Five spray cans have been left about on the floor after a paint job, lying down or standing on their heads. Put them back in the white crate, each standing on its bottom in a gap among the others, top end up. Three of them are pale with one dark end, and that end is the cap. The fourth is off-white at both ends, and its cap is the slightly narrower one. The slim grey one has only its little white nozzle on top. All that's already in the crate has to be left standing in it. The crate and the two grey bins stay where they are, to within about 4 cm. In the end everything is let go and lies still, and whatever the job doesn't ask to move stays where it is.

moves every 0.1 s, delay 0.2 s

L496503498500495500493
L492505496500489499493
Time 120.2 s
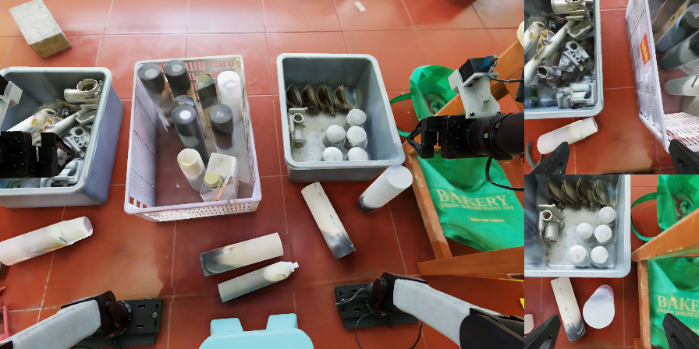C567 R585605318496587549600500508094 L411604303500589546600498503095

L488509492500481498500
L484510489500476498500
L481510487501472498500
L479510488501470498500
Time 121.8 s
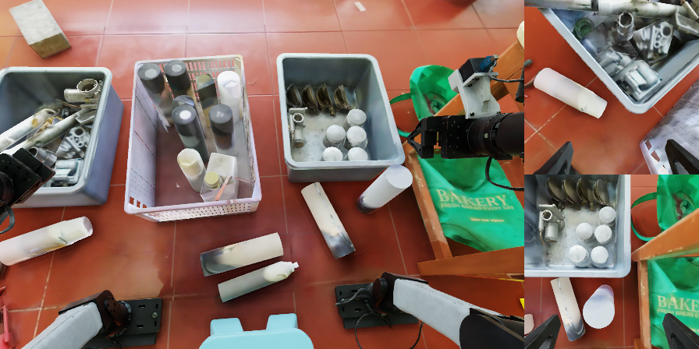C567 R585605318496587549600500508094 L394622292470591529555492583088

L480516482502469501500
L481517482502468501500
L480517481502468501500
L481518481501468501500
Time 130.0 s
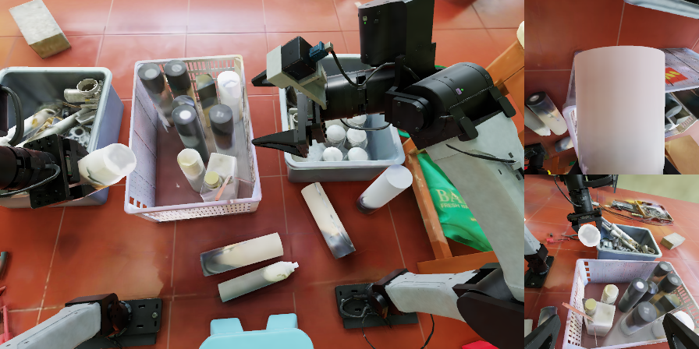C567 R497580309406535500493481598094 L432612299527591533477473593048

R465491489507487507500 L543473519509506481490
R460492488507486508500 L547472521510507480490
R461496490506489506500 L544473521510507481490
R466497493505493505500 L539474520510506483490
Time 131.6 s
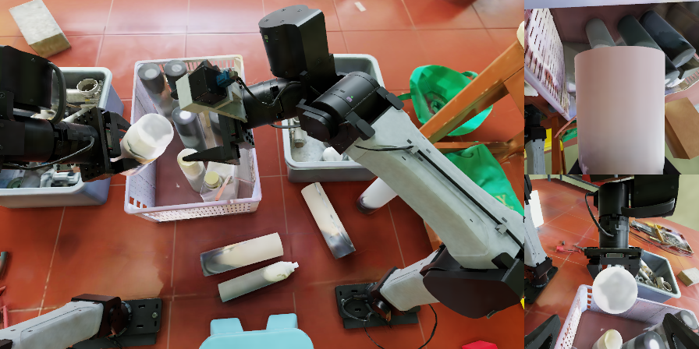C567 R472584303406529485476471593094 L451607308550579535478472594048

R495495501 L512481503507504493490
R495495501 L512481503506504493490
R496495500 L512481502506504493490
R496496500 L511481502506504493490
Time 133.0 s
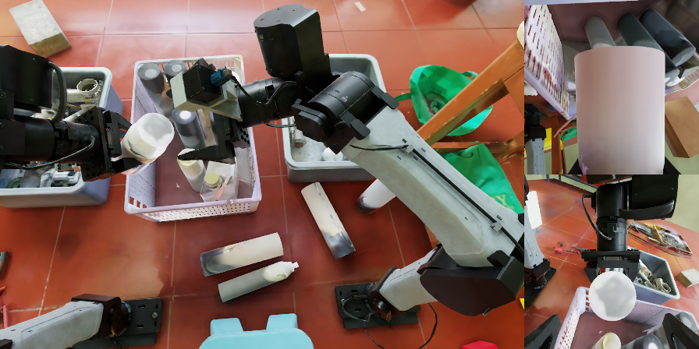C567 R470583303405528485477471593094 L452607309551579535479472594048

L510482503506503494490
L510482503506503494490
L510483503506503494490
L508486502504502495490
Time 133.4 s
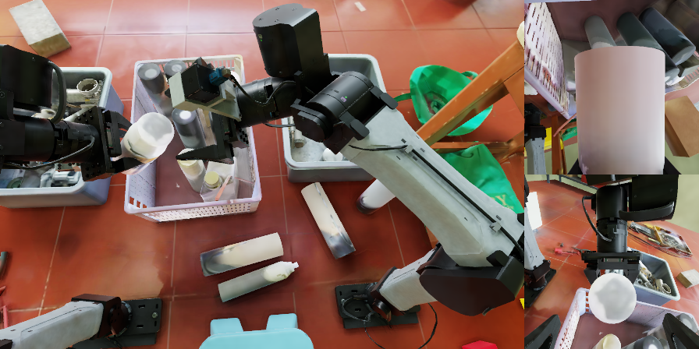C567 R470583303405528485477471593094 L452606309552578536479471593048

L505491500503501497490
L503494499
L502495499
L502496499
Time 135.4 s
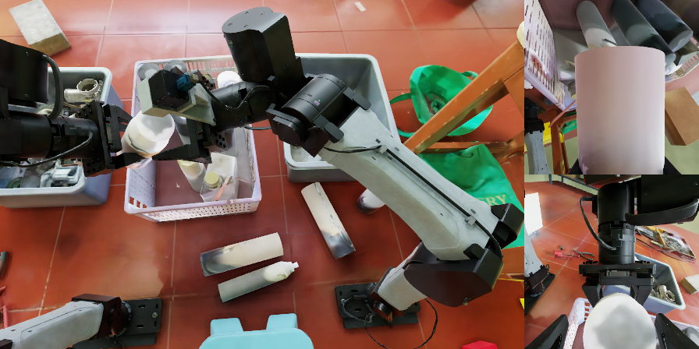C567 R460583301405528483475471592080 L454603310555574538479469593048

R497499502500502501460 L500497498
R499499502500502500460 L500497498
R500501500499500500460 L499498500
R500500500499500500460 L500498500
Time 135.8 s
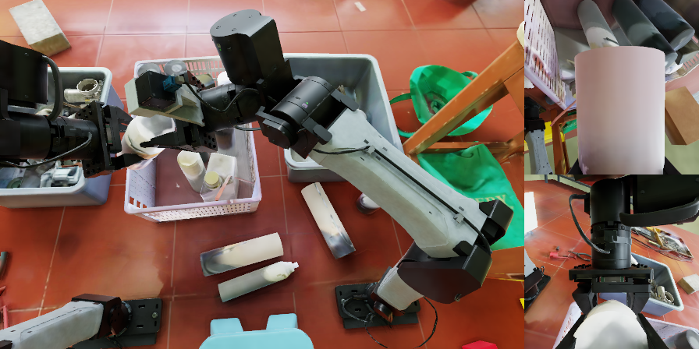C567 R458583302405527485477470593045 L455603309556574537479469593048

R500501500499500500460 L500498500
R501494499501500502490 L500498500501500500540
R501488498502500504490 L500498501501500500540
R501482497504499506490 L499499500500500500534
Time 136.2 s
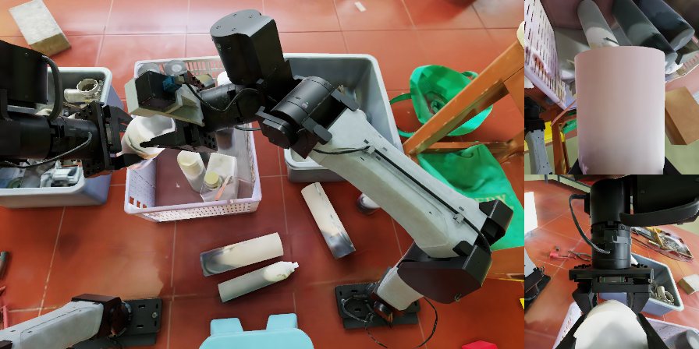C567 R458583302405527485477470593045 L455603309556574538479469593053

R502474496506498508490 L498505500
R503469495508498510490 L497510499496499502500
R503464494509497511490 L497511499495499502500
R503464494509497511490 L488500493495499502500
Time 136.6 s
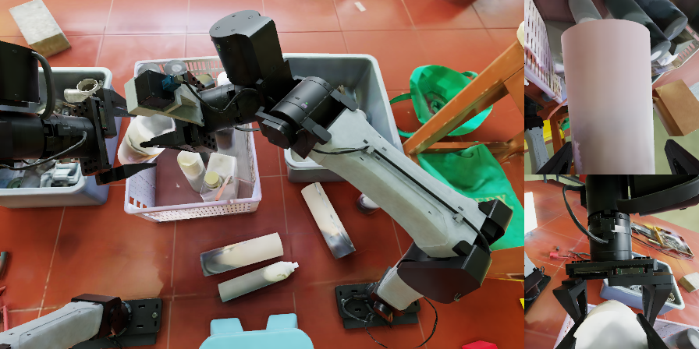C567 R458584302405528486477471593045 L455599309558571540480465591087

R504465494509497511490 L479490487495499502500
R504468494508497510490 L480491487495499503500
R504469495506501509490 L476495483493498503500
R504469497504504508490 L474499480491498503500
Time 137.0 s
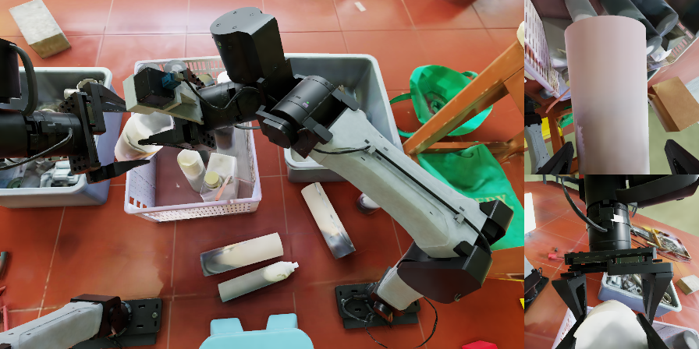C567 R458582302405526486478469593045 L452592308558568545477460589087

R505468498503507507490 L467495479492496503500
R505466501501512507490 L463499479494492503500
R505464504499516507490 L460508479494487503500
R506462504500515508490 L467515482493488502500
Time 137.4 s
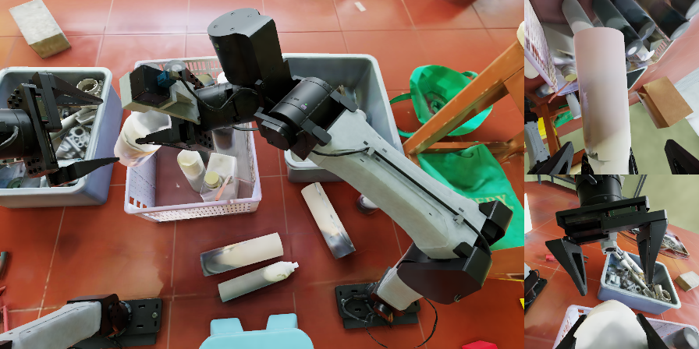C567 R457582303404527491483473595045 L443584304554567551472457586087

R506459506499517509490 L466516482495485502500
R506457509498520510490 L464518484496483502500
R507456506500516510490 L470520490494486502500
R506454507500518511490 L471518493496486502500
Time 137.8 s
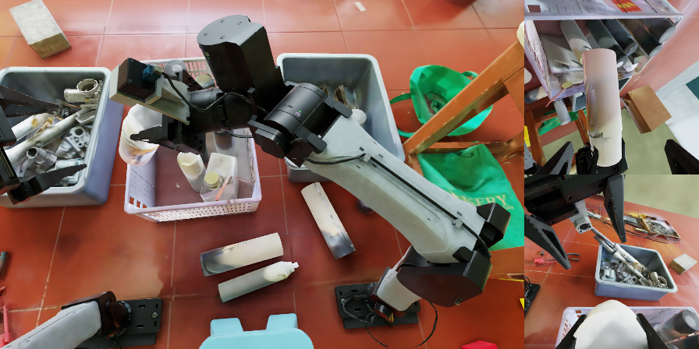C567 R455584306405531504498481598045 L432584298544566561458455579087

R506452508500518512490 L471519496496486502500
R506452508500517512490 L470521496495485501500
R505453509500517513490 L473519496496486501500
R504457510499518512490 L476518497496488501500
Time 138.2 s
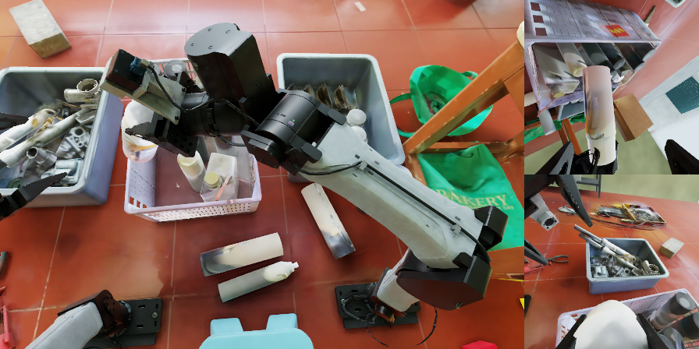C567 R453583309407532518514487598045 L424585295534564569448452571087

R503462511499517511490 L477519497495488501500
R504463509501513511490 L481518499494491500500
R502470510500513510490 L486518500493494500500
R501476512499514508490 L488518501492496499500
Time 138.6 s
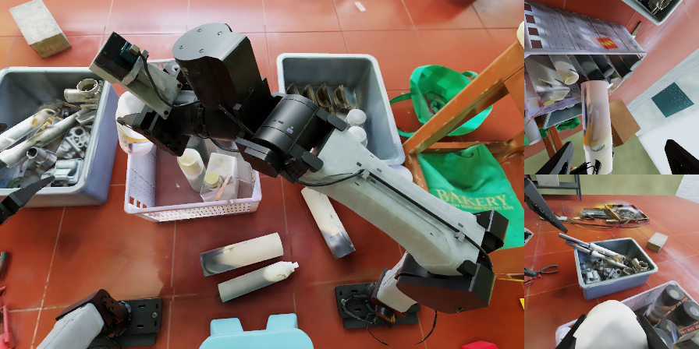C567 R453579311409530530529492595045 L420585294526562574442449564087

R499477512498515508490 L490518501492496499500
R500476509500512508490 L490518501492496499500
R502476509499512509490 L491518501492497499500
R503476510499513509490 L491518501491497499500
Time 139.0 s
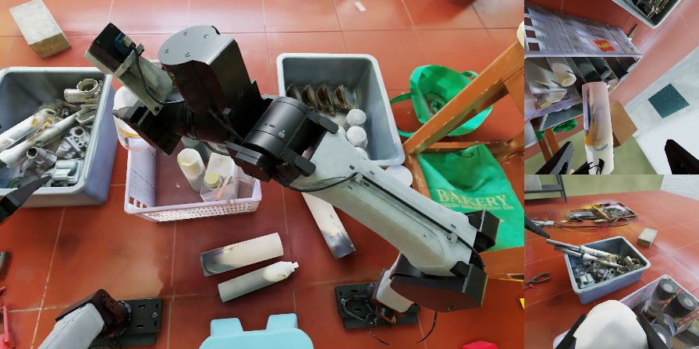C567 R451580314413532538540497592045 L419585294525562575442448563087

R503475509500511509490 L491519501491497499500
R503474507502508509490 L491519501491497499500
R504473504503505508490 L492518501492497499500
R504472503504503508490 L492518501492497499500
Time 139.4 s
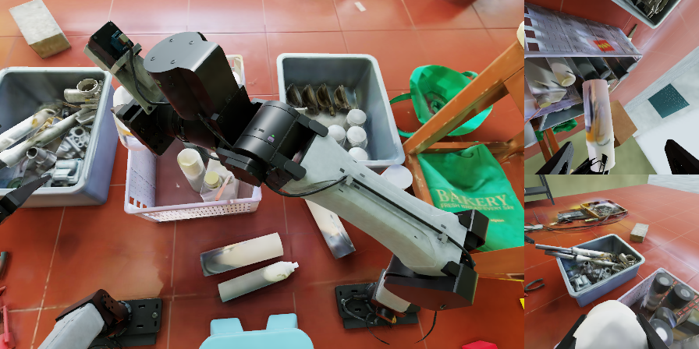C567 R451581316417533545548501588045 L419585294525562575442448563087

R503472502504502508490 L492518501491497499500
R502472501505501508490 L492518501491497499500
R502472501505501508490 L492518501492497499500
R502472501505501508490 L491518500491497499500
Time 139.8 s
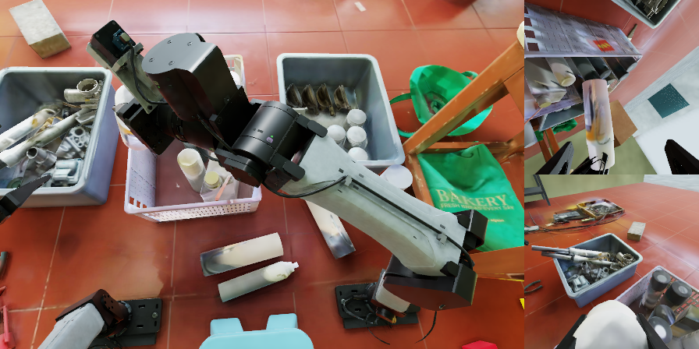C567 R451581316418533546550502587045 L419585294525562575442448563087

R502472501505501508490 L491519501491497499500
R502472501505501508490 L492518501491497499500
R502472501505501508490 L492518500491497499500
R502472501505501508490 L492518500491497499500
R502474501504501507490 L492518500492497499500
R502479500504501506490 L492518500491497499500
R502484500503500505490 L492518500491497499500
R502488500502500504490 L492518501492497499500
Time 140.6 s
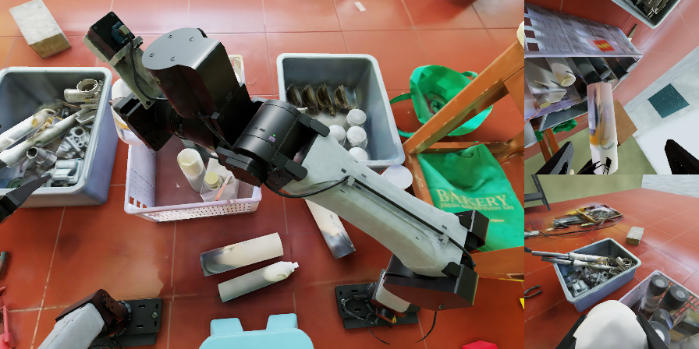C567 R451577317417529548550501586045 L419585294525562575442448563087

R502490499502500503490 L492518500492497499500
R502491499 L492518500491497499500
R502491499 L492519500491497499500
R502491499 L492518500491497499500
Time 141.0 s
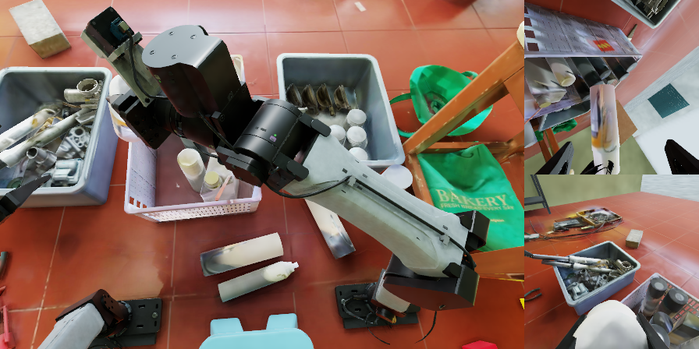C567 R451577317417528548551501586045 L419585294525562575442448563087

R502491499 L492518500491497499500
R502491499 L492519500491497499500
R502491499 L492518500491497499500
R502491499 L492518500491497499500
R503493499 L492518500492497499500
R503494499 L492518500491497499500
R503495498 L492519500491497499500
R503496498 L492518500491497499500
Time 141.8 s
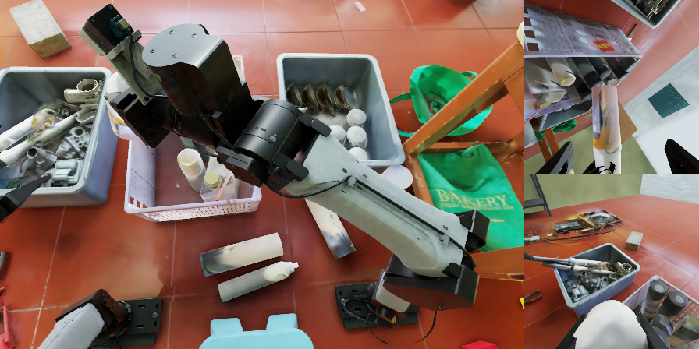C567 R451575317417526548551501586045 L419585294525562575442448563087

R503496498 L492518500491497499500
R503496498 L492518500492497499500
R503496498 L492518500491497499500
R503496499 L492518500491497499500
R503497499 L492519500491497499500
R503497499 L492518500491497499500
R503497499 L492519500491497499500
R503497499 L492518500491497499500
R503497499 L492518500491497499500
R508511496498498497490 L492518500492497499500
R513525493496496494490 L492518500491497499500
R513525494496496494490 L492518500491497499500
R505529498494496491490 L492518500492497499500
R496532503493497488490 L492518500491497499500
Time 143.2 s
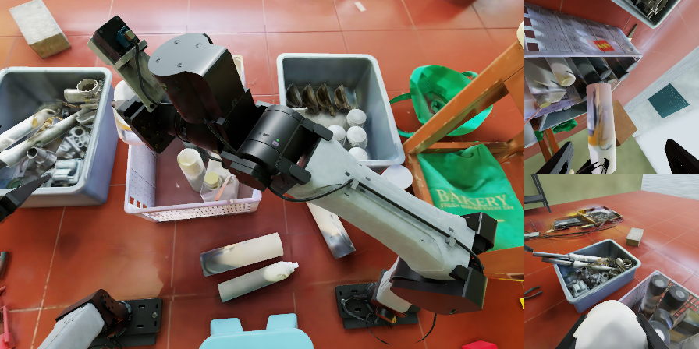C567 R452580316417530547550501587045 L419585294525562575442448563087

R496530505493497488490 L492518500491497499500
R489543509491498484490 L492518500492497499500
R485557512489498480490 L492518500491497499500
R485560512489498480490 L492518500491497499500
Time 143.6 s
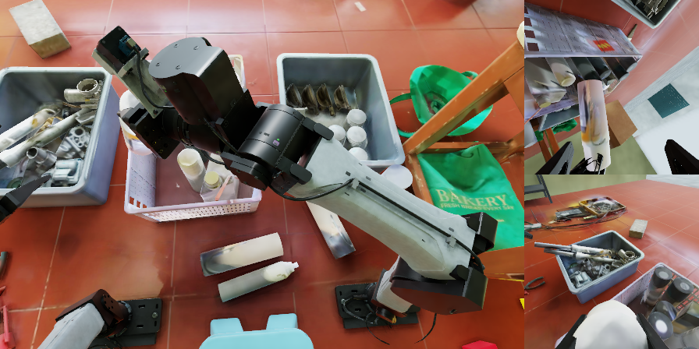C567 R452583315418536544548502588045 L419585294525562575442448563087

R487567510488498479490 L492518500491497499500
R491569508488499479490 L492518500492497499500
R492563508489499481490 L492518500491497499500
R494565507489499482490 L493517500492497499500
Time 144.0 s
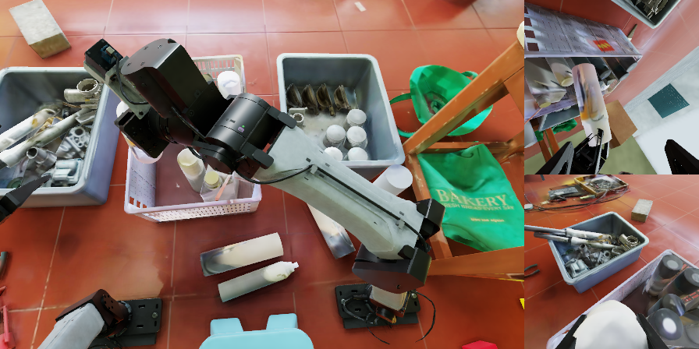C567 R446596318424550540548502588045 L419585294525562574442448563087

R496568506490499482490 L494516499493497499500
R497567506490499483490 L494515499493498499500
R498568505491499485490 L495514499493498499500
R500568504492499487490 L495513499494498499500
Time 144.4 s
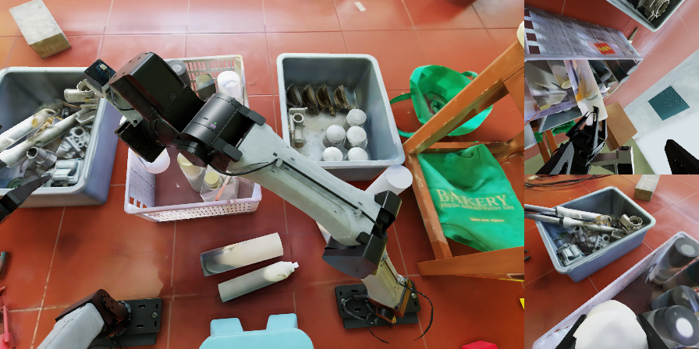C567 R442609320430561537548502588045 L418586294525563574441449563087

R502558503493499489490 L495513499494498499500
R503552503495499492490 L495513499494498499500
R502542503497499496490 L495513499494498499500
R503543503497499497490 L495513499494498499500
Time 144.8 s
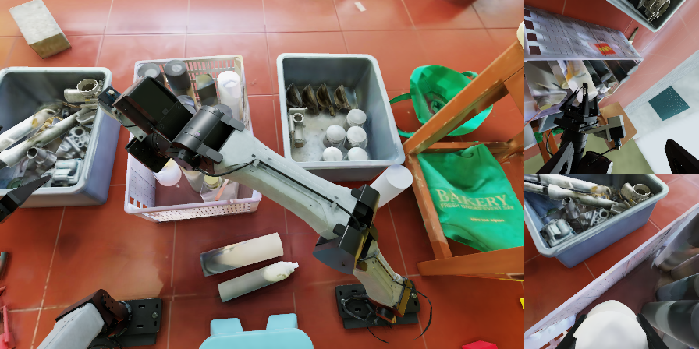C567 R442624321435568534548503587045 L418586294525563574441449563087

R505534502498499498490 L495513499494498499500
R504515502 L495512499494498499500
R503504503501499503490 L496509499495498499500
R505504501 L498505499
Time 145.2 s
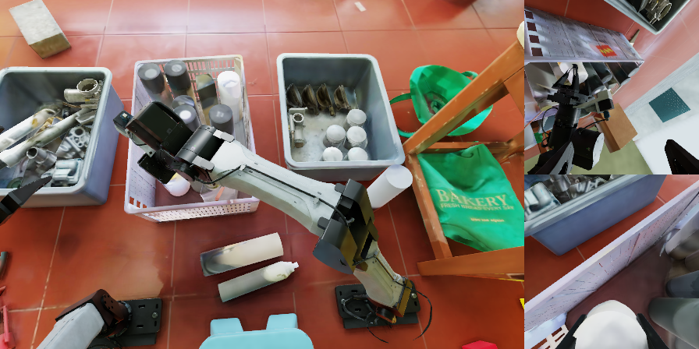C567 R441639321438571532549503587045 L418588294524565572440452564087

R506504501 L499503499
R507504500498499498516 L500502499
R508505500498499497516 L500502499
R508505500498499497515 L500502499
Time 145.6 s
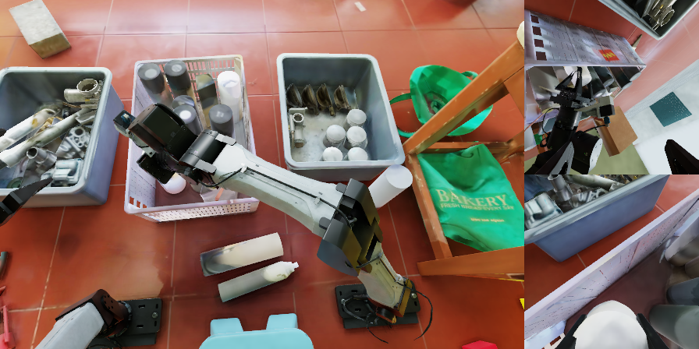C567 R440639321436569534548503587045 L417589294524566571440453564087

R511510498496499495500 L500502499
R512516497495499493500 L500502499
R513520497495499492500 L500502499
R519506493495499492500 L500502499
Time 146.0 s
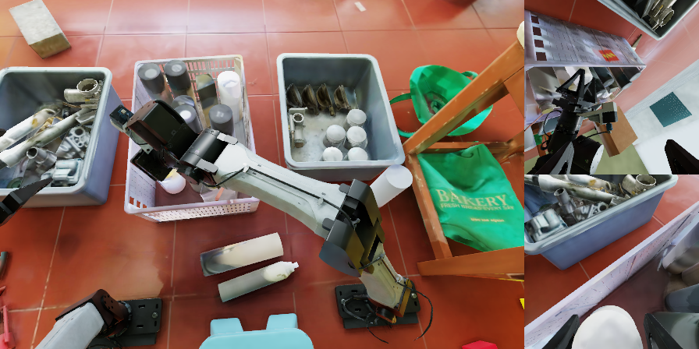C567 R439635322433565535548502588060 L417589294524566571440453564087

R526493490495499492500 L500502499
R540478486494503491500
R551470483494506490500
R559481483493512488500
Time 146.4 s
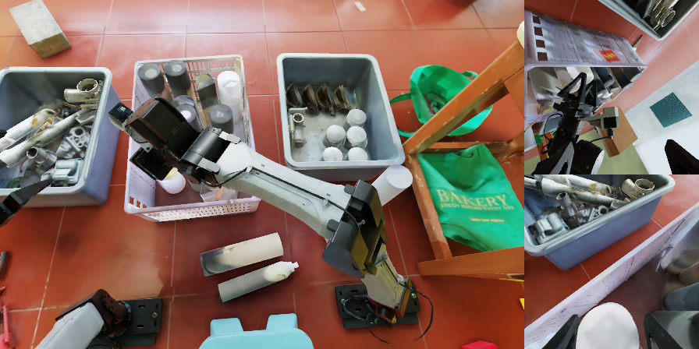C567 R441628321432563536548502588060 L417589294524567570439454565087

R562498485492516486500
R560519488490518484500
R559532489489520483528
R559535488489521483528
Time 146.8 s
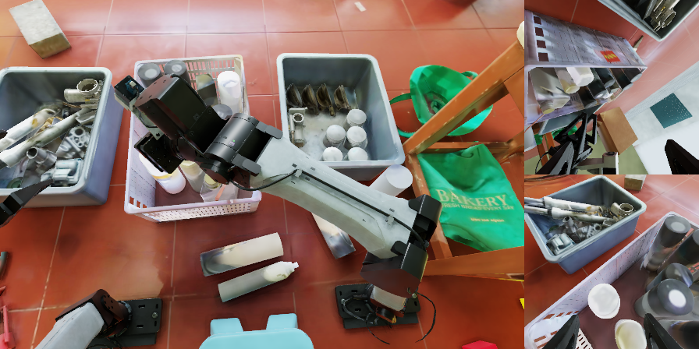C567 R455610318434560545558503581060 L417590294524567570439454565087

R556532487491519484515
R557525488492520486500
R560523488493521487500
R557526489493520486500
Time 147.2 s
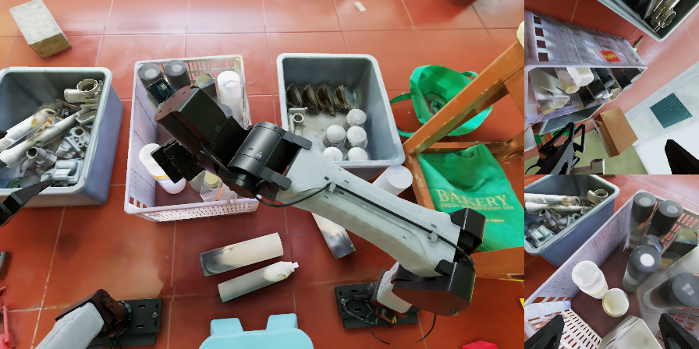C567 R467610316445564553572504570088 L417590294524567570439454565087

R558528488493521486500
R559529488494522486500
R557531488494520486500
R559531487494521486500
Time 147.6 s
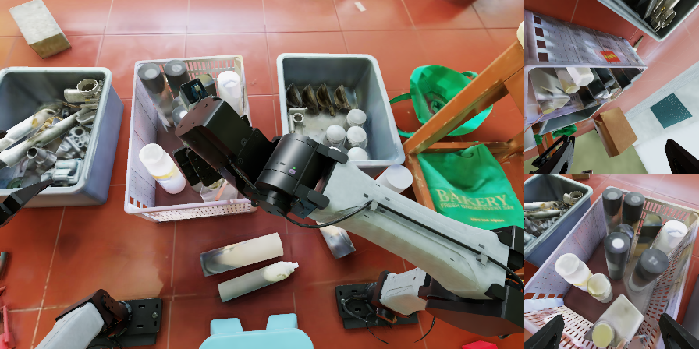C567 R480608314455564562583505555088 L417590294524567570439454565087

R561530486495522486500
R556531486495520486500
R558532485496521485500
R560533485496522485500
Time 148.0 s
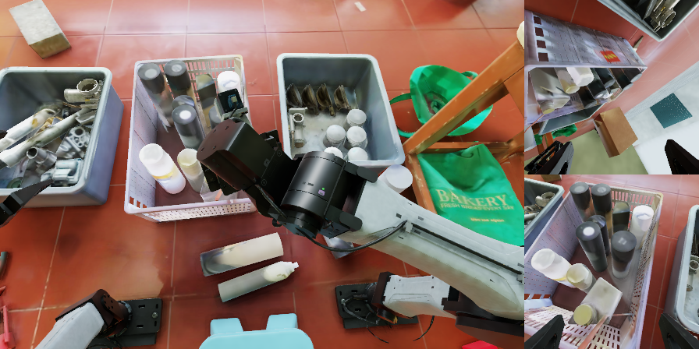C567 R493608311466564569592506539088 L417590294524567570439454565087

R558533485496521485500
R561532485497521485500
R563531484499522485500
R562531484499521484500
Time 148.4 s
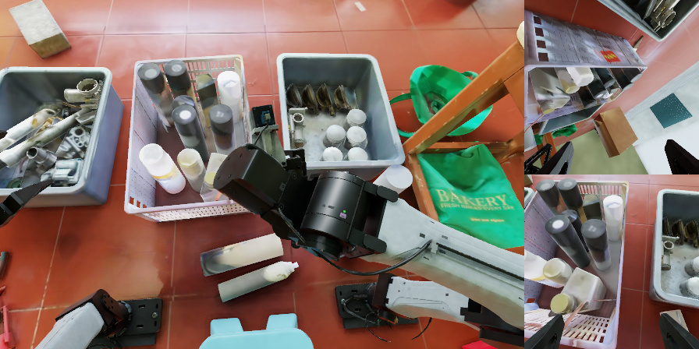C567 R504611307479564574597507523088 L417590294524567570439454565087

R563529485499521484500
R565528486500522484500
R565528486500521484500
R567526485501521484500
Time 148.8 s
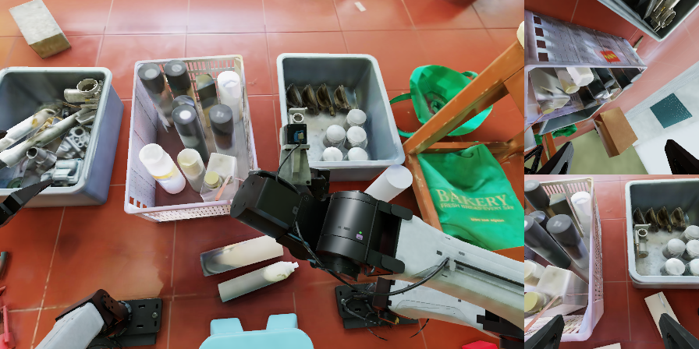C567 R517615304492563577600507504088 L417590294524567570439454565087

R568524486502521484500
R568523486502520483500
R569521487502520482500
R570520487502519482500
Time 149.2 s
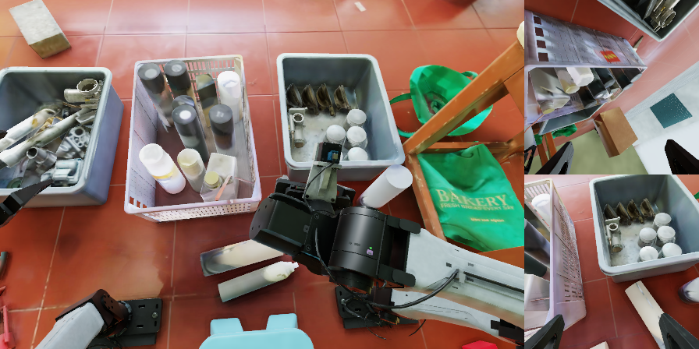C567 R530620300506562579599508486088 L417590294524567570439454565087

R571518487503519482500
R558512490502514482500
R558510491501514481500
R561510492501514481500
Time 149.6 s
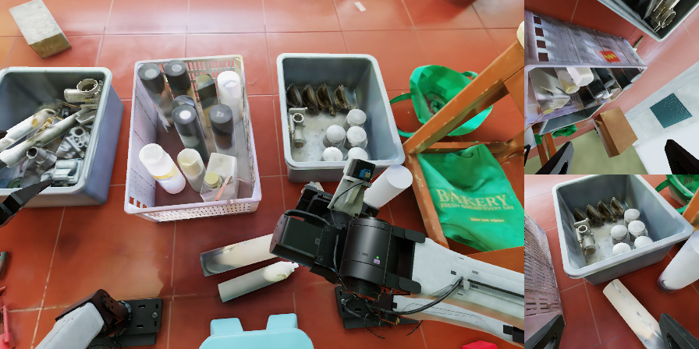C567 R544624297519559578595510470088 L417590294524567570439454565087

R570513491501516479500
R559508492500512480500
R556506496499510479500
R553506499498509479500
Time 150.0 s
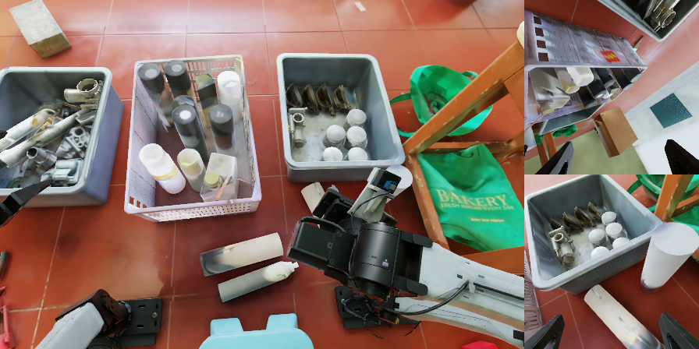C567 R556628296529557577590512458088 L417590294524567570439454565087

R555508499497508478500
R547507498496505479500
R535505497495502479500
R529507500494501479500
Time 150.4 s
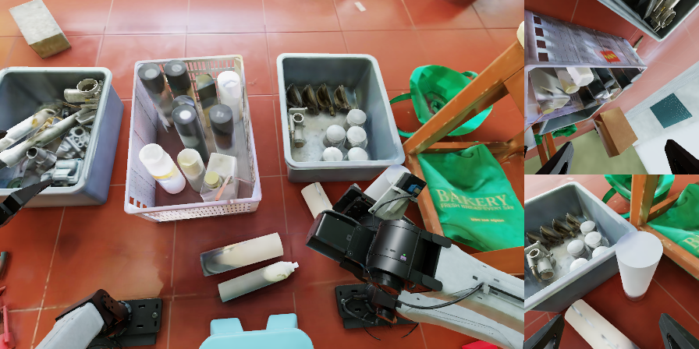C567 R567629297537555575585514449088 L417590294524567570439454565087

R526509501493500479500
R526510501493500480500
R524509500492499481500
R521508498492499481500
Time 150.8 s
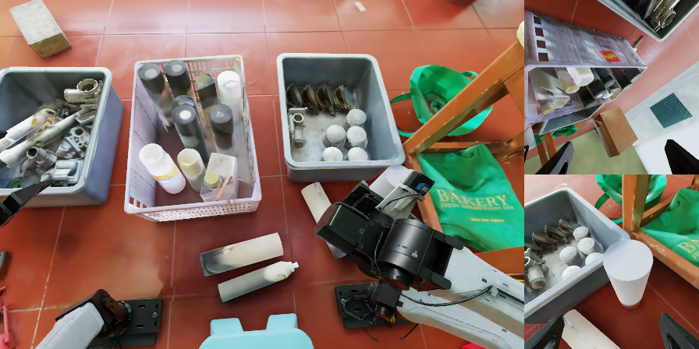C567 R570630300539553575584513447088 L417590294524567570439454565087

R521510497491499481500
R520511497491499481500
R522512498491499481500
R521512497491499482500
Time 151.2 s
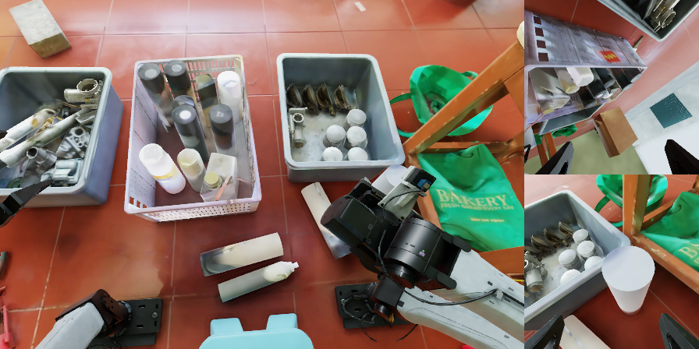C567 R571630302539552576585512448088 L417590294524567570439454565087

R519511495490499482500
R517511492490500483500
R516512491489500483500
R517512490489501483500
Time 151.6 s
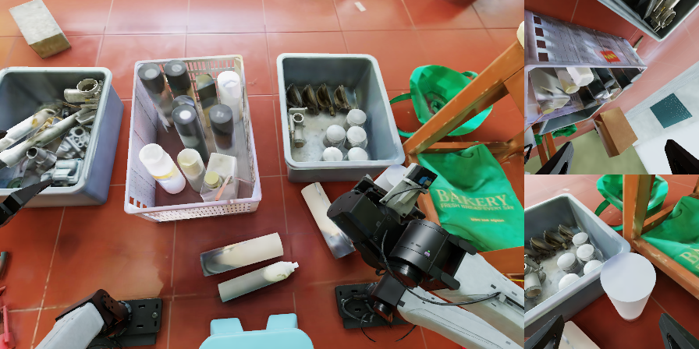C567 R572630303539550577585512449088 L417590294524567570439454565087

R517512490489501483500
R518512490489501483500
R518512490489501483500
R518512490489501483500
R518512490489501483500
R518512490489501483500
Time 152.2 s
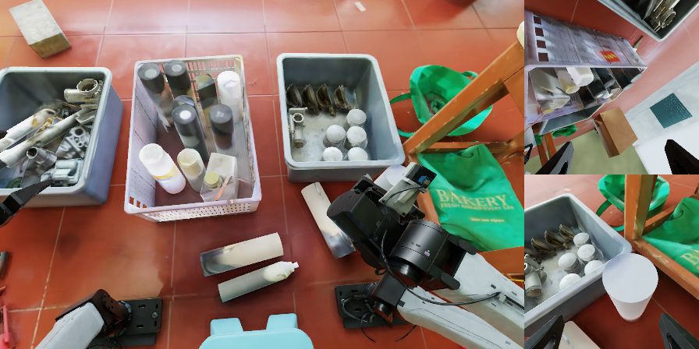C567 R572630304539550577586512450088 L417590294524567570439454565087

R518512489489501483500
R518513489489501484500
R518513489489501484500
R518513489489501484500
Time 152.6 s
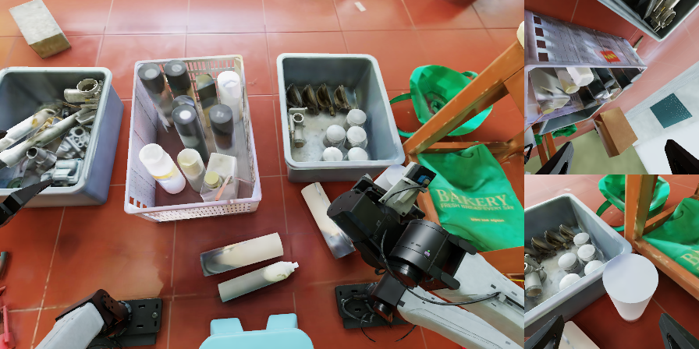C567 R572630304539550577586512450088 L417590294524567570439454565087

R518513489489501484500
R518513489489501484500
R517511490490501484500
R515508491492501487500
R512504492494501490500
R510502492495501492500
